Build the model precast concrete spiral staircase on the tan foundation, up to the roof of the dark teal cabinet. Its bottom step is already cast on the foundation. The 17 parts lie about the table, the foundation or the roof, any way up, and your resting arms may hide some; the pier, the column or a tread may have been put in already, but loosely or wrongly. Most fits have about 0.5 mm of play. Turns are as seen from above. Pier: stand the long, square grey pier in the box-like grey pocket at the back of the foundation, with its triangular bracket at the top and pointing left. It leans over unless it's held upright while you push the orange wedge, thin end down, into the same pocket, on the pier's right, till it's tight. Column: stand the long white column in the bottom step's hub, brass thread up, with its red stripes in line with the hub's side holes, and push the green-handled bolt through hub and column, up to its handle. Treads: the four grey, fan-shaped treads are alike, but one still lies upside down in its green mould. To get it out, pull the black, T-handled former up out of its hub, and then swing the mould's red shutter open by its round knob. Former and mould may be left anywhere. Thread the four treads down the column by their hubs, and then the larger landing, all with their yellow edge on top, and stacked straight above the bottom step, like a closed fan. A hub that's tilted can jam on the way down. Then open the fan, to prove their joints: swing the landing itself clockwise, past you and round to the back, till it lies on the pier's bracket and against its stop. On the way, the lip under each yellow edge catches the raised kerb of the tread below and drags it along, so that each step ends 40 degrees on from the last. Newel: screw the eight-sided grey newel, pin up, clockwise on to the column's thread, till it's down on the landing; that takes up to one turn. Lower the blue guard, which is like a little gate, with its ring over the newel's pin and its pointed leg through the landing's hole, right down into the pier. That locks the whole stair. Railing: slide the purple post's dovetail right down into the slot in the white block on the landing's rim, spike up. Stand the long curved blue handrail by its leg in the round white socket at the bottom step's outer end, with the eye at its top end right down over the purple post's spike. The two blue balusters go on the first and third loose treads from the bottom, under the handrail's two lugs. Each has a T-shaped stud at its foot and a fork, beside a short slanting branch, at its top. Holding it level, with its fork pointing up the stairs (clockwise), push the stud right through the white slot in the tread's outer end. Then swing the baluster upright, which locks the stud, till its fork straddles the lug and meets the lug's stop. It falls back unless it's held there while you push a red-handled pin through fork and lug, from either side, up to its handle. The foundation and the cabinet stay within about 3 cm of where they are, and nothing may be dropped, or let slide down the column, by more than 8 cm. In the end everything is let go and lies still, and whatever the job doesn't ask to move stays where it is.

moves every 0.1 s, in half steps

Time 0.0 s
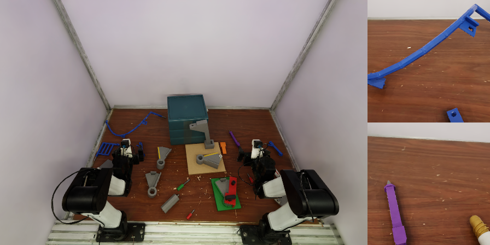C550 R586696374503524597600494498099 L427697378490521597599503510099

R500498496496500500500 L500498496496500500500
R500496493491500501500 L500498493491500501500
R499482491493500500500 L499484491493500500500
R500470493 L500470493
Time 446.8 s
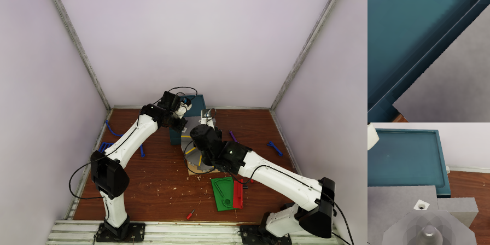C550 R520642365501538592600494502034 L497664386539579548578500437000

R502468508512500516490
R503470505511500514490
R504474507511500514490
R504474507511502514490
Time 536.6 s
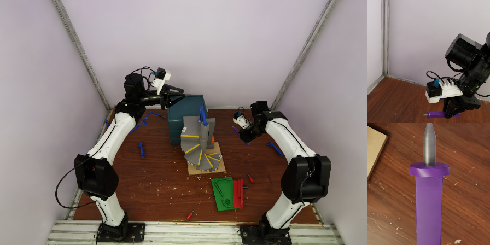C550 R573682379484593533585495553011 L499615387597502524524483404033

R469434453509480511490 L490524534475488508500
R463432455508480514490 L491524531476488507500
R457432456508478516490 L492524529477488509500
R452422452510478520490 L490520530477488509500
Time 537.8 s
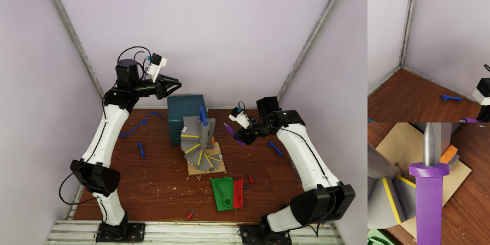C550 R554657363454582534571510570011 L495603389592511538539474412033

R445418475516488526490 L502528515483492510500
R444418478515488528490 L499530510481490512500
R439418477515490528490 L498532508478488514500
R437418478516490530490 L499528506481486514500
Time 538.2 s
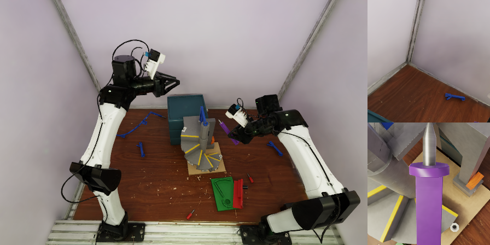C550 R545650360443575534565516574011 L493599388589515543545473415033

R433412478518490533490 L496518493480482517500
R431406484522490536490 L494518483479476523500
R429406487523492537490 L485514464481468526500
R428410490523492537490 L481520453482462528500
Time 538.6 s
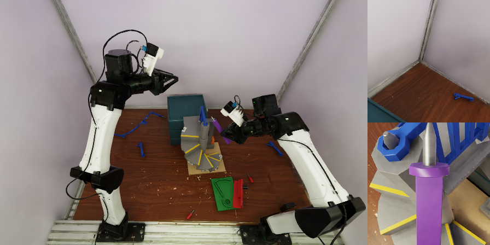C550 R535641356432565534559521578011 L492593382583521553556475421033

R443422495520494532490 L479536461481466526500
R444432497519494531490 L470528451487464524500
R442438498519496531490 L461518440494460525500
R449442496518496529490 L465518444495464522500
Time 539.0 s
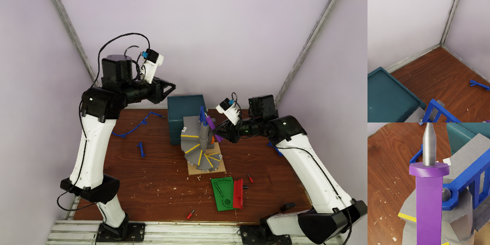C550 R526635355424555534554525580011 L488594372570531564571479432033

R451438497521496530490 L463526443496464521500
R451432500522498531490 L459544452492460521500
R458438500521498527490 L467558469488464519500
R453436500522498529490 L465556470490464518500
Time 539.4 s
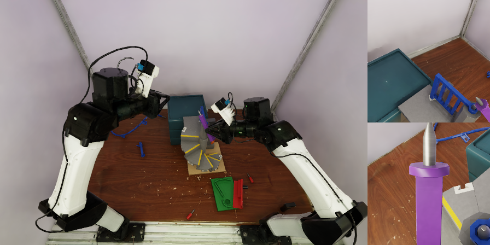C550 R519632354418546535550528582011 L483596360558536573581486443033

R453432503523500530490 L461562467490462518500
R459436502524500528490 L467558473490468518500
R452432506527500533490 L466556472492470517500
R447428509529504536490 L464560473492470517500
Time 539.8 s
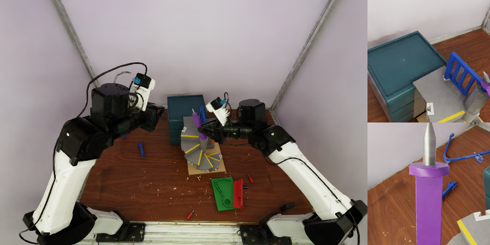C550 R510629353413535534545530584011 L478601352546541579588490454033

R437428508531504539490 L476566472489476516500
R436426511534506540490 L485556479490484513500
R444428516534508540490 L492538495492488510500
R450432521533508538490 L496534505494490509500
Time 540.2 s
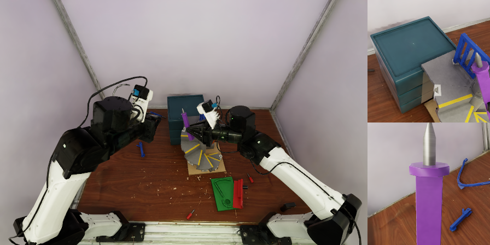C550 R499627352409521535540530587011 L476606348539544581591493460033

R456440524531510535490 L501530509494494509500
R458450528529510532490 L504528510494496509500
R465460526527510528490 L505524509494498506500
R468462524527510525490 L506524506494498506500
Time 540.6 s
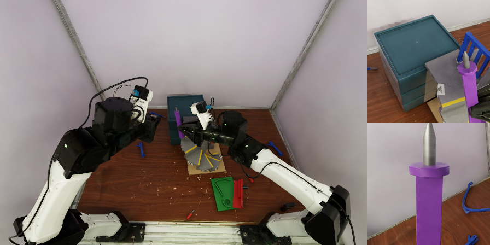C550 R491627354407509536537527589011 L475607348537544581592493461033

R472460524526510524490 L506524506494498506500
R474460523526510524490 L506518506496498505500
R475462525527510525490 L503510505
R476466526529510524490 L502508503
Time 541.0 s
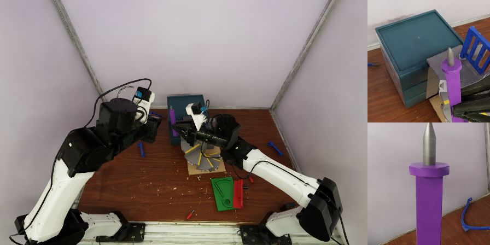C550 R486627357407501538537523590011 L475609348536546581592495462033

R476470526528510523490 L503506501
R478470525528510523490
R483470522527510521490
R492468517525510518490
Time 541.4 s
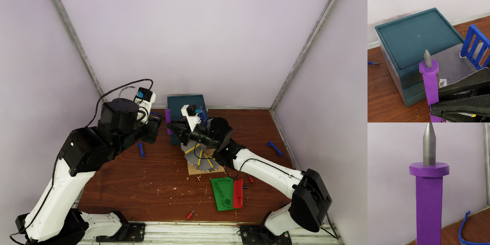C550 R481629360408494539537520591011 L476610349536547581592495462033

R498470513520510514490
R500472512519508512490
R499478510515508509490
R497488511514508508490
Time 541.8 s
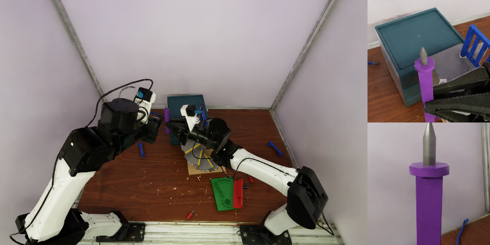C550 R480629361409490539537518591011 L476610349535547581592495462033

R496492512513508506490
R499488510513506506490
R501484509513506506490
R504478507513506506490
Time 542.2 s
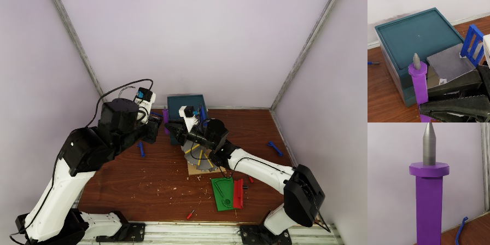C550 R479631362409491540538518591011 L476610348536547581592495462033

R506474506513506506490
R506476506513506506490
R506476506511506507490
R505478504511506507490
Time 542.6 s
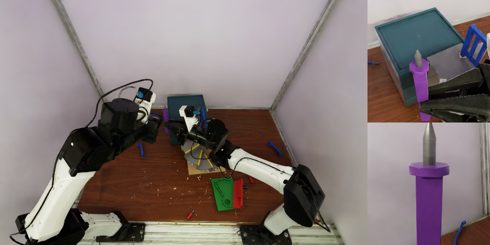C550 R479629362409488540538516591011 L476610348536547581592495462033

R505484504508504505490
R502492503
hold
hold
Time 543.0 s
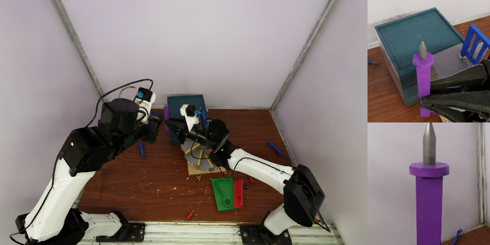C550 R480627362410485541539513591011 L476610348536547581592495462033

R500504500
R500504500
R500504500
R500504500
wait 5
L510502524503502498500
L521504546507502496500
L530514564507502496500
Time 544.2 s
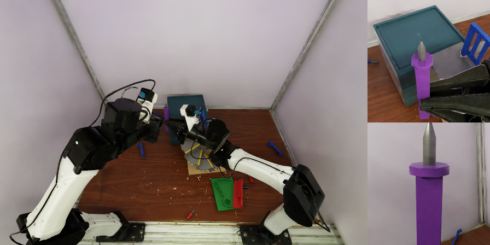C550 R480627362410485541539513591011 L477612351535548580593495463033

L533512569510502496500
L528504553510504496500
L522496543509504495500
L518492536509504495500
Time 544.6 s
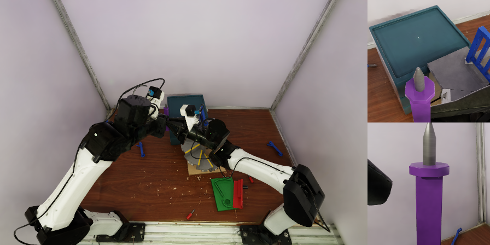C550 R479628362410486541539513591011 L480616358535548580593495463033

L513490529509502495500
L515498528508502498500
L513498529506502499500
L513498529505502497500
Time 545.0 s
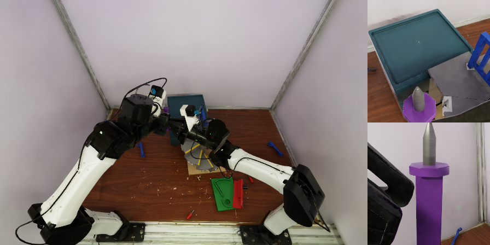C550 R479628362410486541539514591011 L482618361534548581593495463033

L510496527505502497500
L509496523505502497500
L508496521506502499500
L507500524
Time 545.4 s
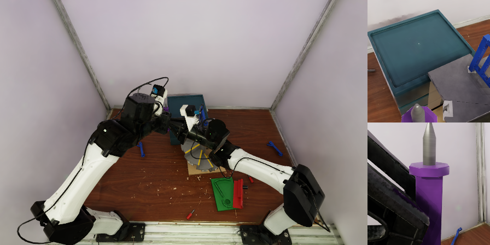C550 R479628362410486541539514591011 L482619363534548581593495463033

L507502524
L505498520
L505492516
L506488513505502497500
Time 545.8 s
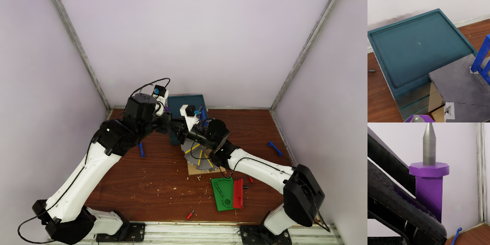C550 R479628362410486541539514591011 L483620365534548581593496463033

L503488512
L503488512
L503488512
L502486508
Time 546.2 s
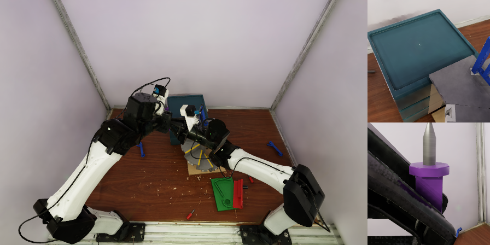C550 R479628362410486541539514591011 L483621366534548581593496463033

L503486505
L501488502
L500490500
L500492500
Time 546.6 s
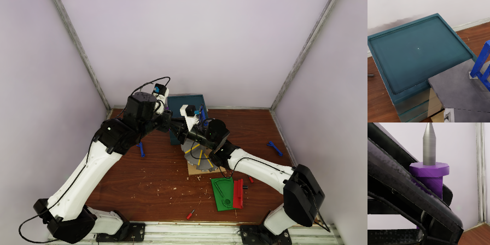C550 R479628362410486541539514591011 L483620366535547581593495462033

L500494500
hold
hold
hold
hold
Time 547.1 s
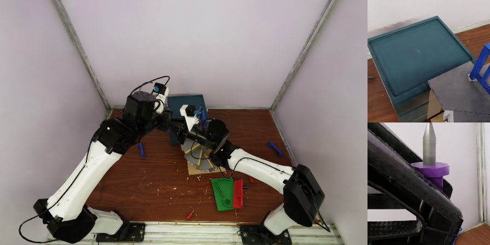C550 R479628362410486541539514591011 L483619366536546581592495462033

L499502498498500501466
L499502498498500501466
L499502498498500501484
L499502498500500500484
L499502498500500500484
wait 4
R500500500500500500517
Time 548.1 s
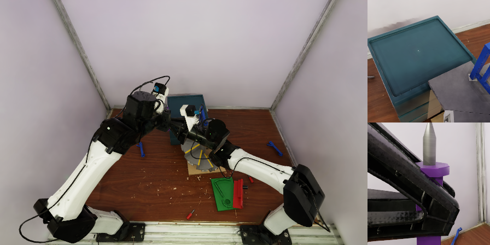C550 R479628362410486541539514591012 L483619366535546581593495462016

R500500500500500500517
R500500500500500500514
hold
hold
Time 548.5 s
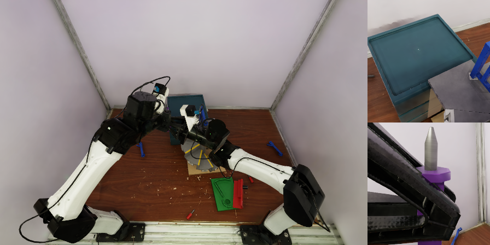C550 R479628362410486541539514591027 L483620366535547581593495462016

hold
L499496498
L499496498
L499496498
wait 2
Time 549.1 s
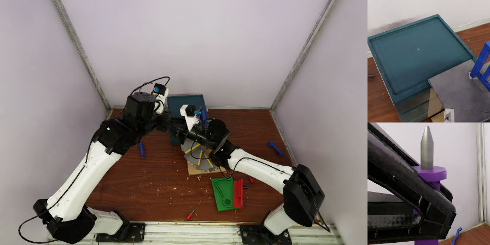C550 R479628362410486541539514591027 L483619366535546581593495462016

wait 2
R521502492
R540504485
R538500481
R541480479505500504500
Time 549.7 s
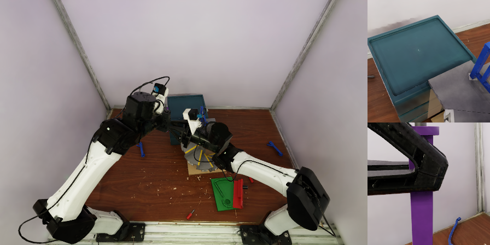C550 R483632361410489542540515590027 L483619366535546581593495462016

R539476479506500506500
R539484479505498504500
R533484482503498505500
R528482485503498505500
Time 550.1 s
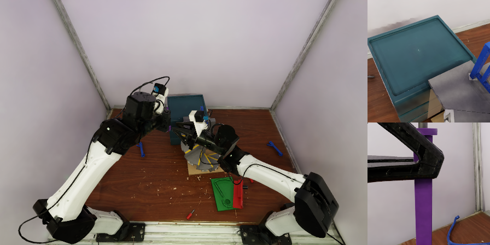C550 R488632359410489542540514590027 L483619366535546581593495462016

R518480487503498505500
R519482488503500505500
R520482490503500505500
R523484488
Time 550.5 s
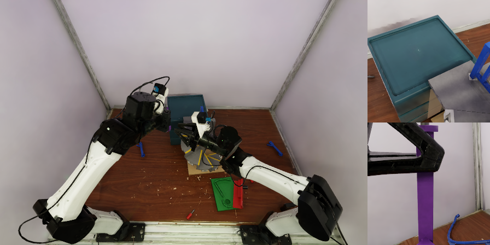C550 R490632358410489542540515590027 L483619366535546581593495462016

R524482490503500505500
R520480490503500505500
R514480492503500505500
R510482494503500505500
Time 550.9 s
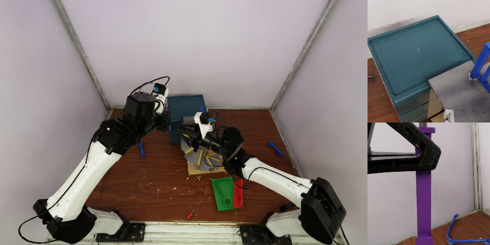C550 R492632357410488542541514590027 L483619366535546581593495462016

R509484495
R507484496
R507480496
R507482496
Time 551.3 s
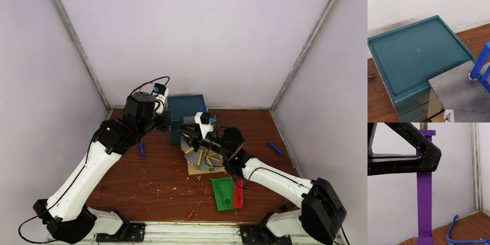C550 R492631357410487542540514590027 L483619366535546581593495462016

R505486497
R502494499
hold
hold
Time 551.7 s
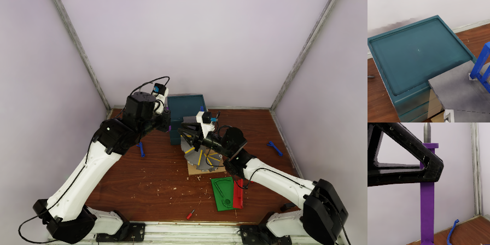C550 R493630356410486542540514591027 L483619366535546581593495462016

R498504501
R498504501
R498504501
hold
R498504501
R498504501
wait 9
R507510496496500493500
R516514492491502489500
R524512485490504487500 L502496503
R533502482491504489500 L503490505503500498490
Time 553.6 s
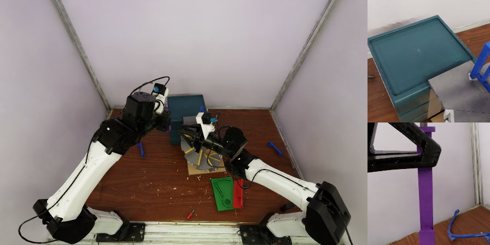C550 R494632355410491543541517590027 L483619366535546581593495462016

R535496481494506490500 L519490519511500495490
R534500484493506488500 L537488534518500491490
R530506484493506488500 L556502550523500491490
R529508487492506486500 L569508559524502490490
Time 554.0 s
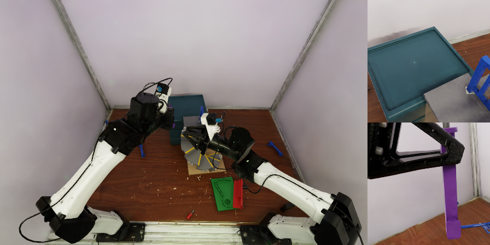C550 R498630352410496544542518589027 L488620370537540584592494462016

R524508493494506490500 L559506551521500492490
R526508493493506488500 L552512546517500494490
R528506492493508488500 L545512538517500494490
R538502486491510485500 L534524528514500496490
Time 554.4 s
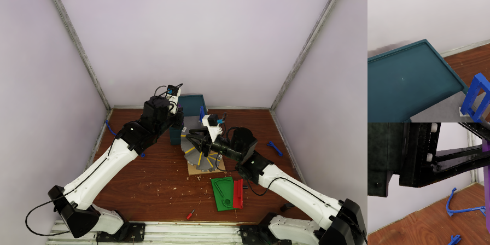C550 R501633350411504545545521587027 L495625376539534586592495460016

R544498480487510482500 L525538522509500499490
R552492478485512479500 L516542514504498502490
R556488477483514475500 L510540508502498503490
R558488476482514474500 L508522505
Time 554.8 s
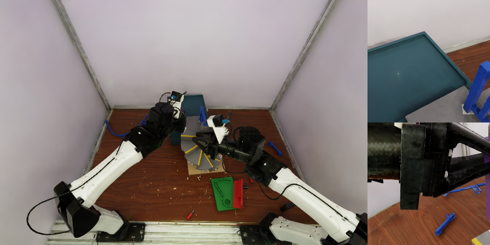C550 R508633347414515548551524583027 L497633378539534586592496460016

R556492477479516470500 L504508502
R554498481476516468500 L504492502
R552502485475516466500 L503490501
R548502490474516465500 L503492501
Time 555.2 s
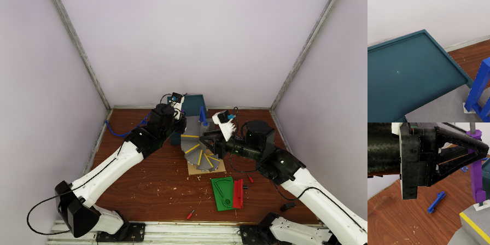C550 R515629344420530552559526577027 L498634378539534586592496460016

R542508495470518462500 L503494501
R533512503468518459500 L503496501
R527512509465518458500
R520510518466518460500
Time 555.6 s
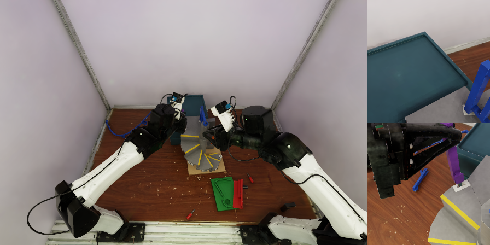C550 R518626347431550553570525567027 L498633378538533586592497460016

R513510520466516460500
R506510522468514463500
R504508521472512470500
R507510512478510476500
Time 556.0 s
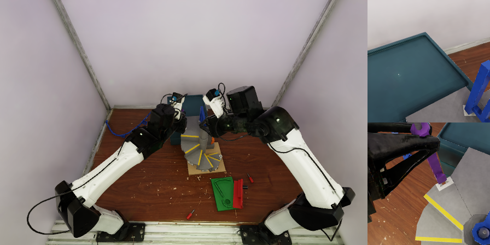C550 R516625354443566549577522560027 L498633378538533586592497461016

R509508504484508482500
R507504500489506486500
R503498501491504489500
R499498503493504493500
